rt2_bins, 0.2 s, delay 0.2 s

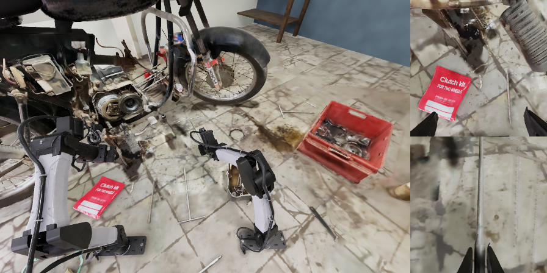R 487 -68 86, 69 21 -69, 35 -93 7, 14. L 278 351 306, 45 -2 -89, -1 -100 2, 92. Camera -117 -55 872, 65 -2 -76, -3 -100 0

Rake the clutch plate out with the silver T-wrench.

0 125 143 118 130 124 127 255 128 128 128 128 128 128 0
